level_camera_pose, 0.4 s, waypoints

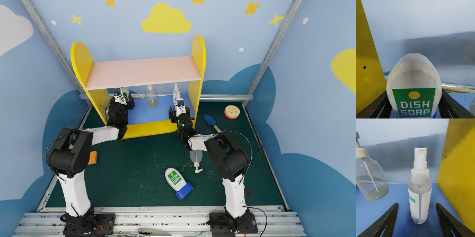R 9 611 581, -17 3 98, 98 0 17, 71. L -301 564 627, -19 -8 98, 98 0 19, 71. Camera 800, 1 78 63, 100 -2 0
R502653395483503598598500517071 L425641407481492598598500519071

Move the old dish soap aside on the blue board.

R506649380484506599599501516072 L425637404480491598598500520030
